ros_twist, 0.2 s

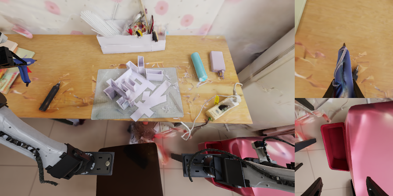R 4 -542 587, 17 -6 -98, -6 -100 5, 72. L 395 570 881, 43 -4 -90, 17 -98 13, 25. Camera 56 -1 1291, 40 1 -92, 2 -100 -1

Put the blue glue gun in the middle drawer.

right_twist: {linear: {x: 0.062, y: -0.017, z: 0.084}, angular: {x: 0.22, y: -0.28, z: -0.21}}
right_gripper: {position: 0.072}
left_twist: {linear: {x: 0.006, y: -0.125, z: 0.021}, angular: {x: -0.23, y: 0.14, z: -0.02}}
left_gripper: {position: 0.000}
